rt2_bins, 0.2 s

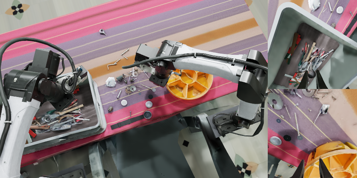R 261 -131 81, -2 -4 -100, 68 -73 2, 24. L 279 224 207, 5 -11 -99, -91 -41 0, 13. Camera 56 60 908, 24 -9 -97, -34 -94 0

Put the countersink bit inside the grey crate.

0 127 137 111 128 127 129 190 136 151 105 130 125 87 255
